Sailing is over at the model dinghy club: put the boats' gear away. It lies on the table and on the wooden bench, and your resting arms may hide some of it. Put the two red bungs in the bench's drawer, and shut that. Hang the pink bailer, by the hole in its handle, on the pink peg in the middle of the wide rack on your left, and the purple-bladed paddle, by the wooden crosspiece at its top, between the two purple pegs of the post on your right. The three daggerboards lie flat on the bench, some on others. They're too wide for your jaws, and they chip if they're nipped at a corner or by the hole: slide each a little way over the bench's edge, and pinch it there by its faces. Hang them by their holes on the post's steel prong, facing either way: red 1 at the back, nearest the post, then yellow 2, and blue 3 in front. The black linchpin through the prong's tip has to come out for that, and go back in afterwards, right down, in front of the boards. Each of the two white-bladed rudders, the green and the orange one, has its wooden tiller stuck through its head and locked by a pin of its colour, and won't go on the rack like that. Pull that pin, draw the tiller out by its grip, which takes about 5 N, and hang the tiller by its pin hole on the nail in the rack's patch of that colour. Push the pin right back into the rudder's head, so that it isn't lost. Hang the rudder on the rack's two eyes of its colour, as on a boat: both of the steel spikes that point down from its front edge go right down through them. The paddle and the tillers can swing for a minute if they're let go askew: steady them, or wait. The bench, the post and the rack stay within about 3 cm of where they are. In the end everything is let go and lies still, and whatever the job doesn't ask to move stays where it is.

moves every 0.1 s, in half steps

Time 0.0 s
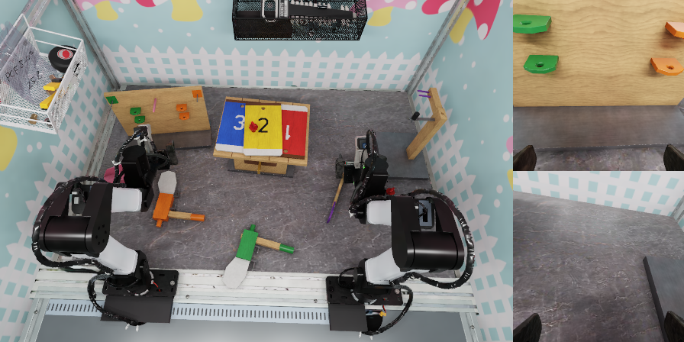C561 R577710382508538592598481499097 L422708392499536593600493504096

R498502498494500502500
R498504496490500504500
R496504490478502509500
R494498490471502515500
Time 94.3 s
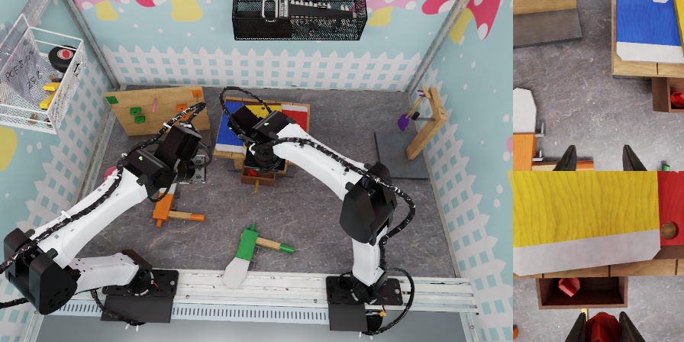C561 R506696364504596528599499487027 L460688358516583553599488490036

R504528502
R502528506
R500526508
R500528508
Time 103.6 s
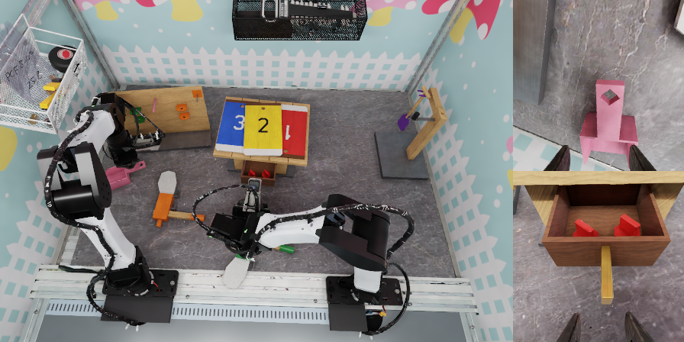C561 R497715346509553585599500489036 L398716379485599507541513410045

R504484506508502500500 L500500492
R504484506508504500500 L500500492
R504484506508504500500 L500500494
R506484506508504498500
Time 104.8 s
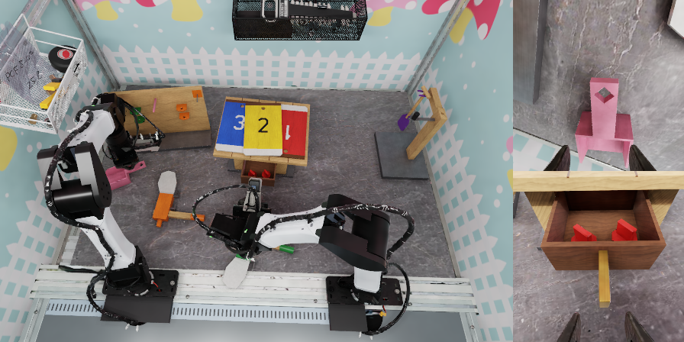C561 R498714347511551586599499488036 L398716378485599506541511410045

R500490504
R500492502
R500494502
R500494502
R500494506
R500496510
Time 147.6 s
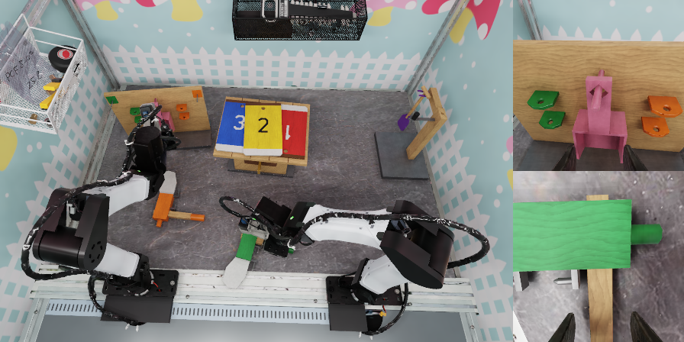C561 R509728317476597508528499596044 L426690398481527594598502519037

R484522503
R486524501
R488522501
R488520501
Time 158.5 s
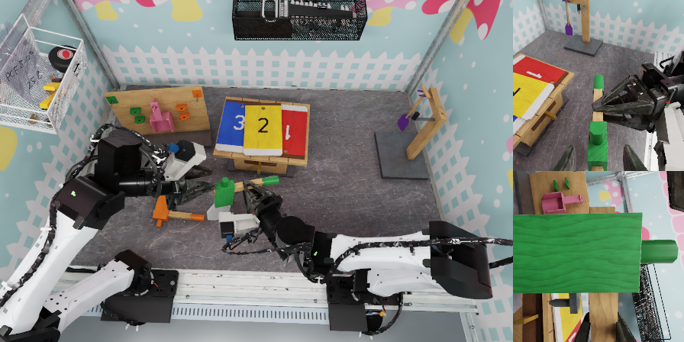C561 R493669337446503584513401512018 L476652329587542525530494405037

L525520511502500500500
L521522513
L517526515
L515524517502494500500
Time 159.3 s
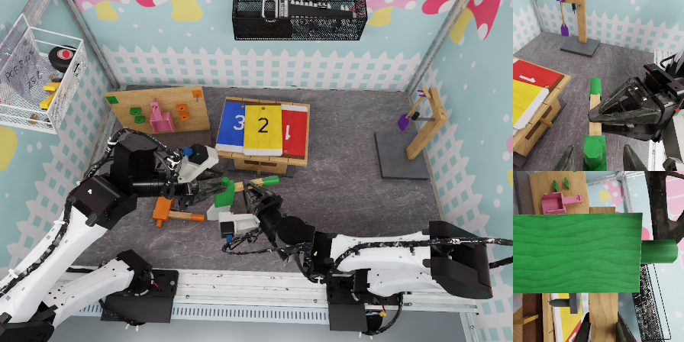C561 R493669337446503584513401512018 L481656330588542523528496404037

L511522514
L509520514
L507516512
L506512510
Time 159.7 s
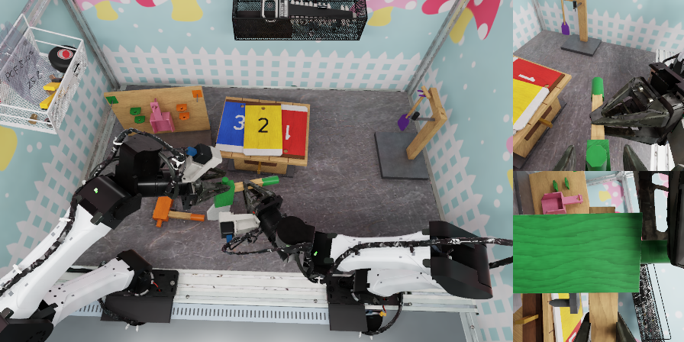C561 R493669337446503584513401512018 L482658331588542524528496404037

L504512508
L502514508
L500514506
L500514506
L500514506
L500514506
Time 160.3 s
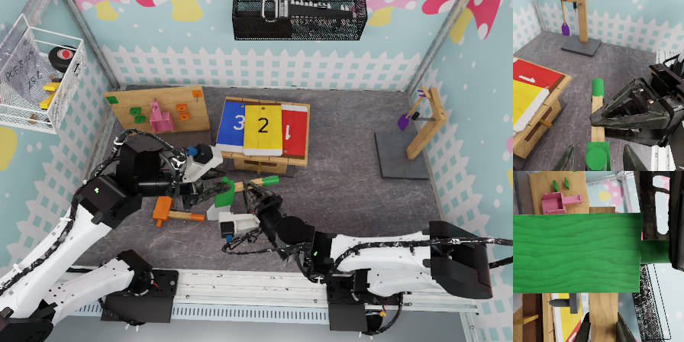C561 R493669337446503584513401512018 L482658332588542524528496404037

L500514506
L500510504
L502504502
hold
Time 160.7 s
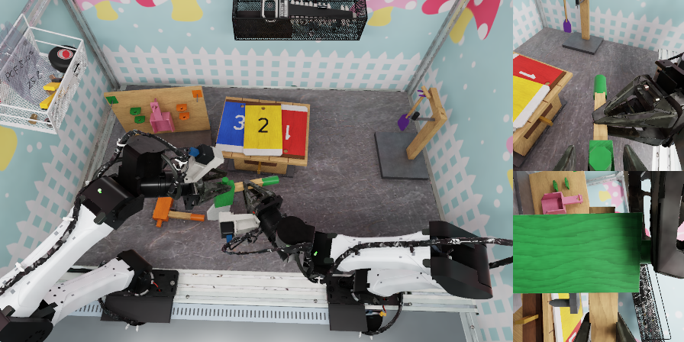C561 R493669337446503584513401512018 L483660332587542525530495405037

hold
hold
hold
L498496498
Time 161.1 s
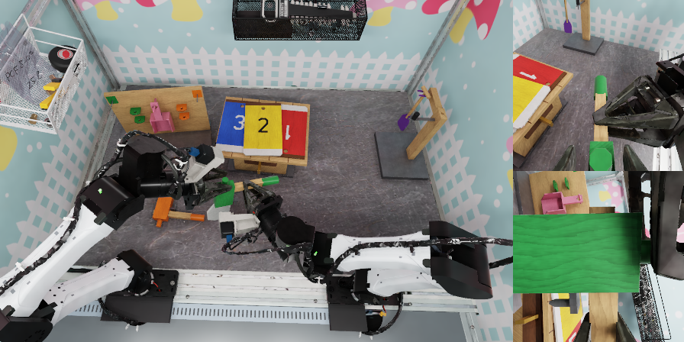C561 R493669337446503584513401512018 L483660332587542525530495405037

L498492498
L498492498502500498463
L498492498502500498463
L498492498500500498484
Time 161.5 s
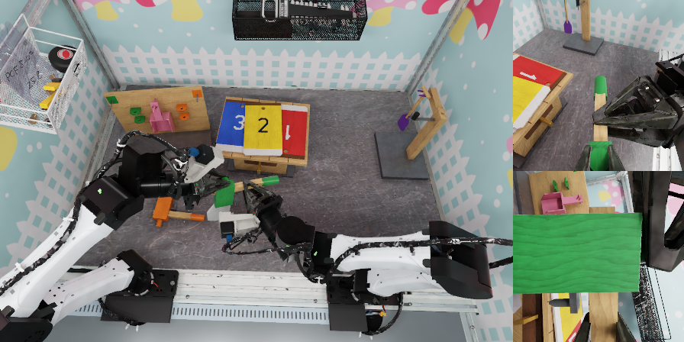C561 R493669337446503584513402512018 L483659332587542525530495405013

L498492498500500498487
L498494498500500500487
L498494498502500500487
L498494498
L498494500
L498494498
L498492498
L498494498
L498492498
L498494498
L498494498
L498492498
L498494498
L498494498
L498492498
L498494498
L498492498
L498494500
L498494498
L498492498
L498494498
L498492500
L498494498
L498494498
L498494498
L498494498
L498494498
L498494500
L498494500
L500492500500500500508
L500488500
L500482502
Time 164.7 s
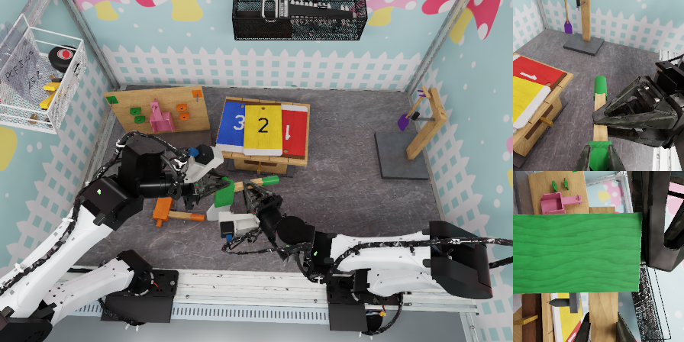C561 R492669337446503584513402511018 L483659332587542526530495405014

L502474502
L504466504
L504464504
L506468504
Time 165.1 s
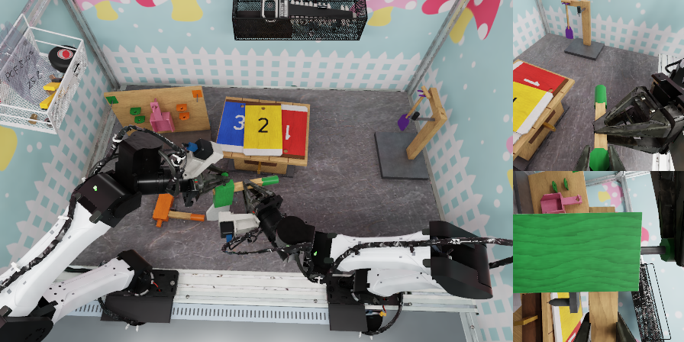C561 R492669337446503584513402511018 L483654333588541526530496405014

L504472504
L506472504
L504470504
L506466504
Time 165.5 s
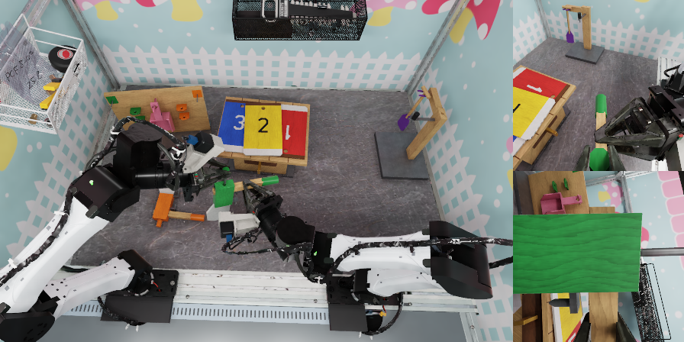C561 R492669337446503584513402511018 L484649333588540526530497405014

L504466504
L504474502
L502484502494500502500
L502496500494500502500
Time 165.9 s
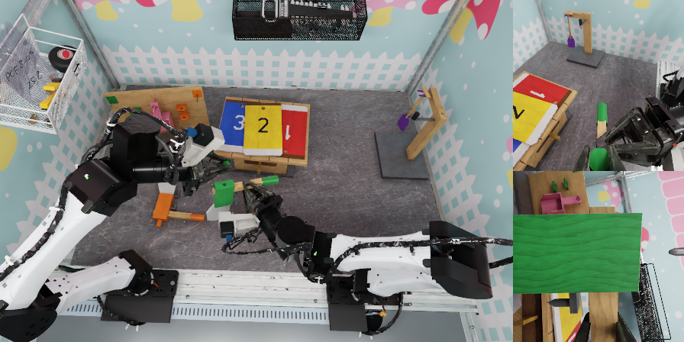C561 R492669337446503584513402511018 L485644334588540526530497405014

L502500500494500502500
hold
hold
hold
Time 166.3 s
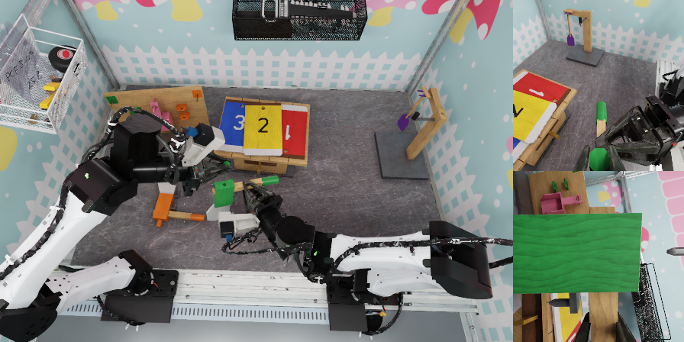C561 R492669337446503584513402511018 L485645334587541526530496405014

hold
hold
hold
hold
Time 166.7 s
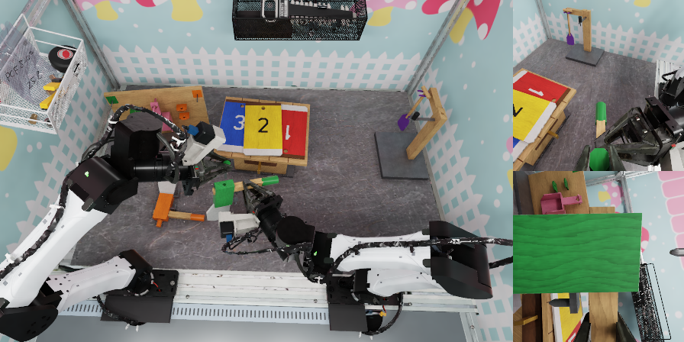C561 R492669337446503584513402511018 L485644334587542526530495405014

hold
L494496496498496504490
L490494494496492506490
L476488491493480512490
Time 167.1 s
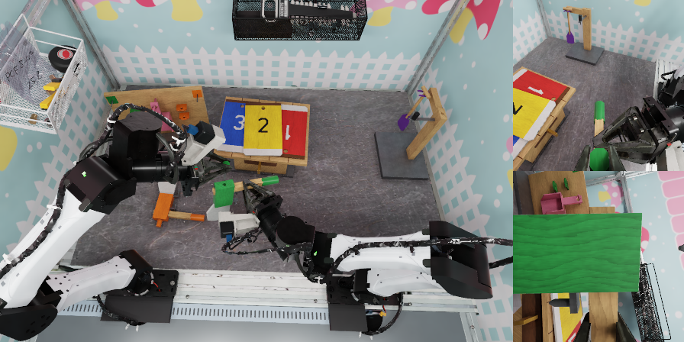C561 R492669337446503584513402512018 L484643333586543526532495405013

L463490490487470519490
L446504494483462525490
L430522499481456531490
L420556510479454533490
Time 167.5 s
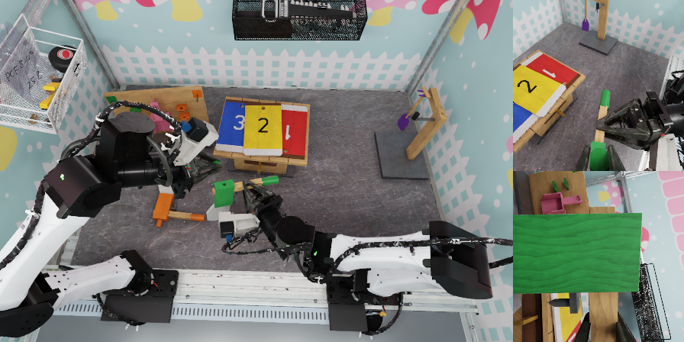C561 R492669337446503584513402512018 L479641331577553536546493412013

L417576514480456535490
L427572513483464529490
L427578515485468529490
L427584519483468527490
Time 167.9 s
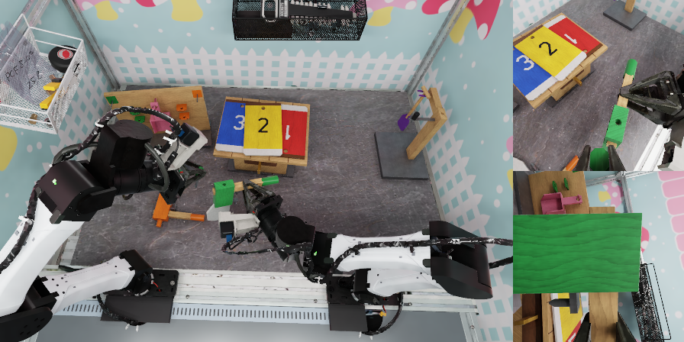C561 R492669337446503584513402512018 L469649332563565543561494421013

L429584519483470527490
L429584515483470525490
L429582513483472525490
L429580513483472525490
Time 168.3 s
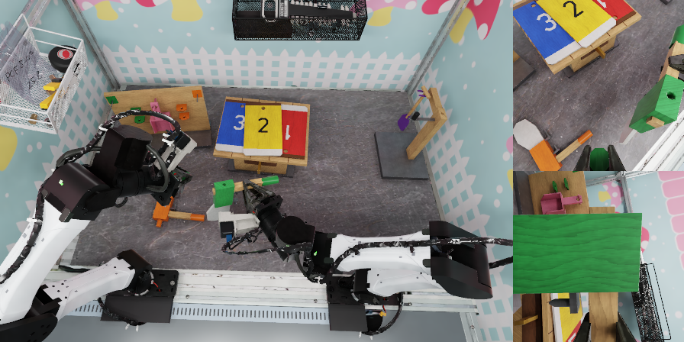C561 R492669337446503584513402512018 L459660335548575545573495432013

L429578513481474523490
L428580511481476523490
L430580509481478523490
L432582507479480523490
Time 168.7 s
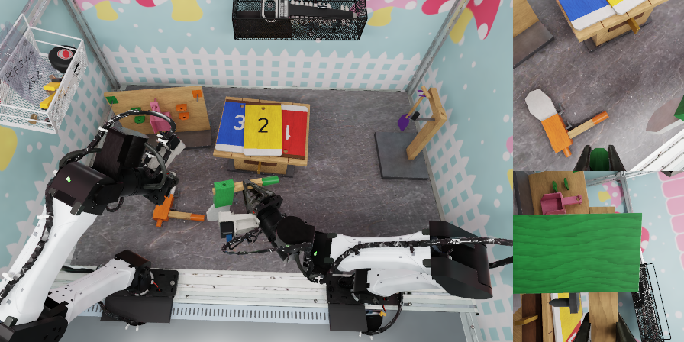C561 R492669337446503584513402512018 L449670338534583544582496444013

L430582507479480523490
L430582507477480523490
L430584507475480521490
L430586507473480521490
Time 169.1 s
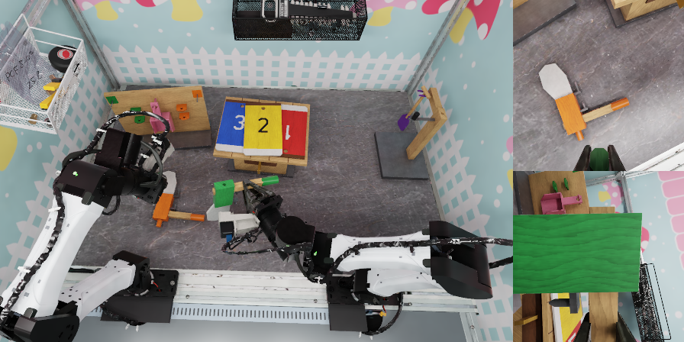C561 R492669337446503584513402512018 L440680340522590539589498455013

L430584505473480519490
L430582505475482517490
L430578507475482515490
L430578509477482515490
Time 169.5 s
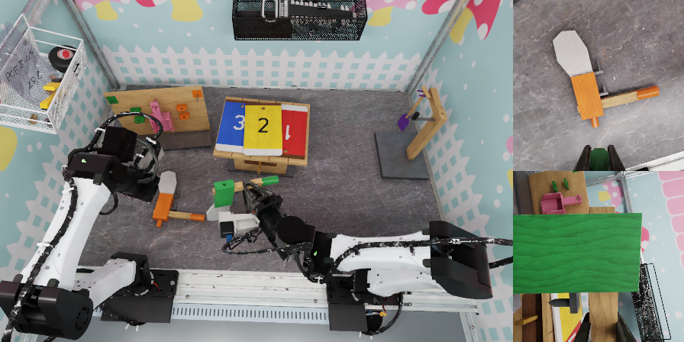C561 R492669337446503584513402512018 L429691342510596527594499467013

L432580509475484515490
L432580507475484513490
L430578507474484511490
L450558500480490509490
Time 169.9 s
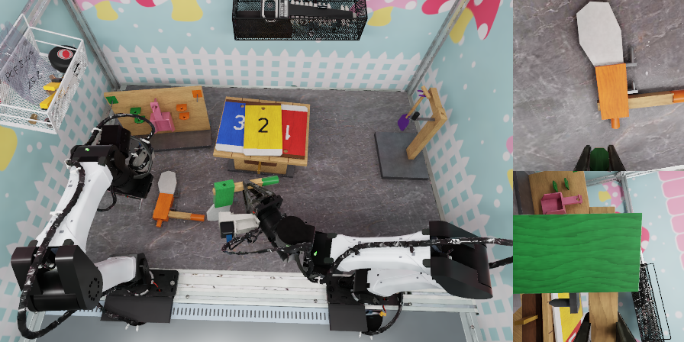C561 R492669337446503584513402512018 L420702345504599515598500478013

L450558498480490507490
L448562498478488507490
L436576497470484507490
L452562492476490505490
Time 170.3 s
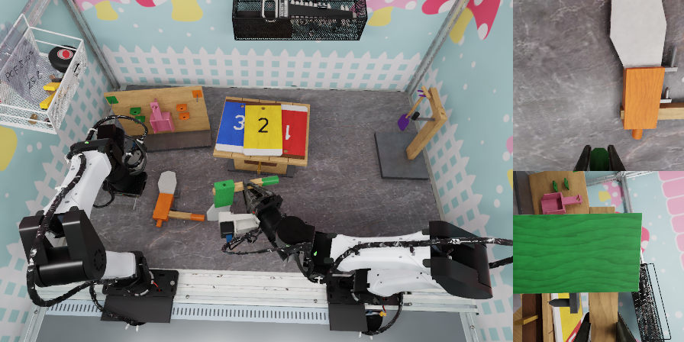C561 R492669337446503584513402512018 L412711348501600505599500486013

L454560492478490505490
L454556492480490505490
L454562490476488503490
L465546488482494503490
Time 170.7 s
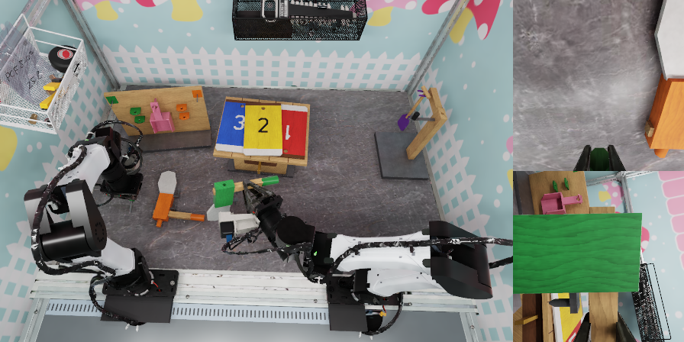C561 R492669337446503584513402512018 L406719349500600495600500492013

L476536491488496503490
L482530491492498502490
L483536489490498500490
L485532483490498500490
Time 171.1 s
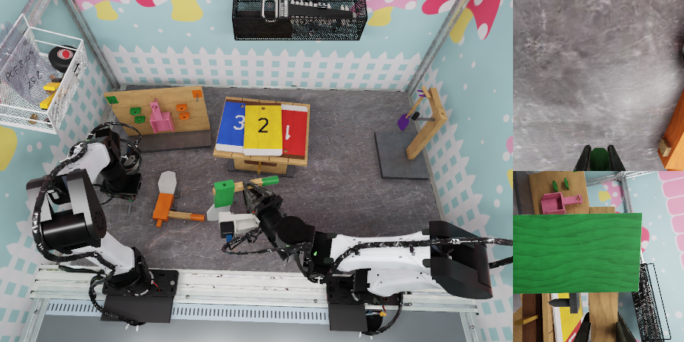C561 R492669337446503584513402512018 L404723351499600495600501494013

L489530480490500500490
L493528476490500500490
L497532472490500500490
L497534468488500501490
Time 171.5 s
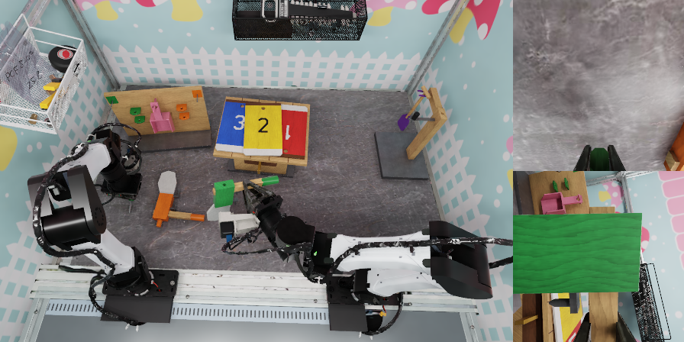C561 R492669337446503584513402512018 L403726352498600496600501494013

L497530468488500499490
L497528470488500499490
L497526470490500498490
L499524468488500499490
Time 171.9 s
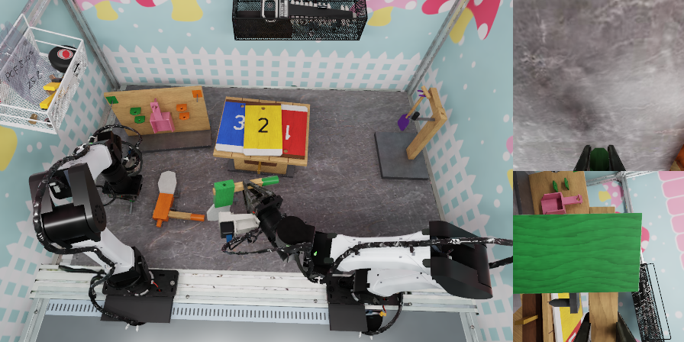C561 R492669337446503584513402512018 L403728352498600496600501494013

L499520468488500499490
L499518468488500499490
L499516468488500499490
L498514466488500499490
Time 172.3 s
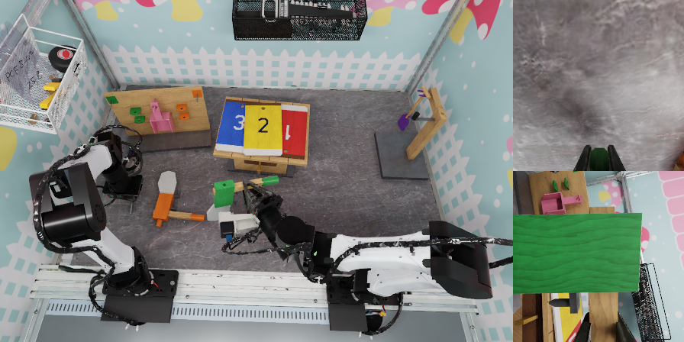C561 R492669337446503584513402512018 L403728352498600496600502494013

L500514466488500499490
L500514466488500499490
L500514466488500499490
L500514466488500499490
L500514466488500499490
L499512470488500499490
L497506478492500500490
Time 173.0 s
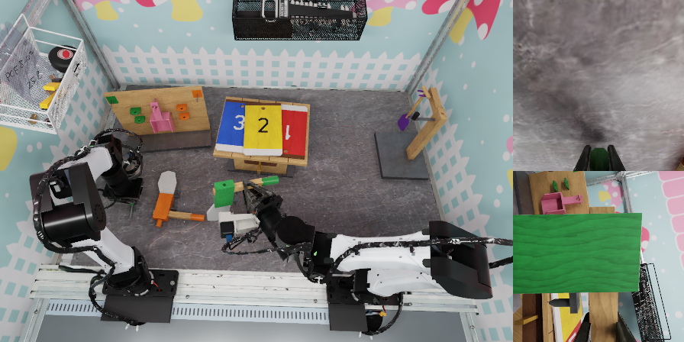C561 R492669337446503584513402512018 L403730350499600493600501495013

L499504486494502500490
L501502488
L502502490
L502502490
L502502490
L502500492
L500500492
L502500492
L502500492
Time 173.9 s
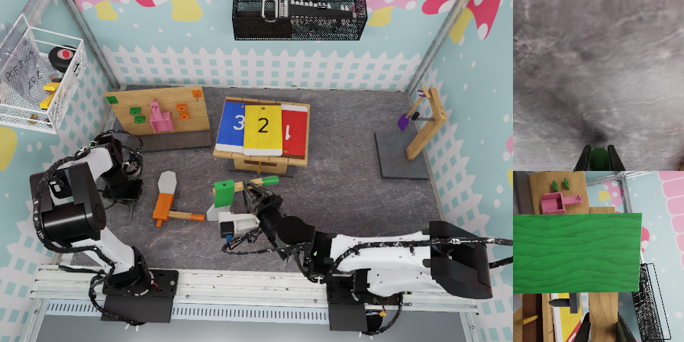C561 R492669337446503584513402512018 L403730349498600492600501494013

L502500494
L502500494
L502500494
L502500494
L502500494496500498516
L502500494496500498516
L500500496498500500513
hold
